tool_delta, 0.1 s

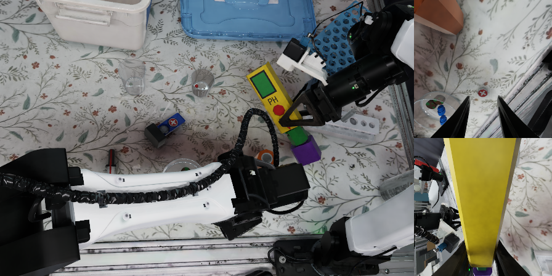R 214 568 259, -67 71 -21, 42 60 68, 35. L 114 661 102, 11 99 5, 50 -1 -86, 44. Camera 694, 11 93 35, 99 -11 0

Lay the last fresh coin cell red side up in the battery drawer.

R500500500500500500465 L497498516501497499499
